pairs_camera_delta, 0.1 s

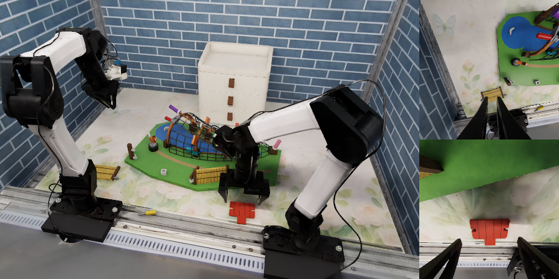R 96 176 848, 0 81 59, 99 7 -10, 91. L -325 -114 950, 12 62 77, 89 27 -36, 15. Camera 704, 0 -79 -62

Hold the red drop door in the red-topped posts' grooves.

R: position x=+0 y=-6 z=+2 rotation rx=+1.5 ry=+0.4 rz=+0.2 grip=+1 | L: position x=+0 y=+0 z=+0 rotation rx=+0.0 ry=+0.1 rz=+0.0 grip=-1
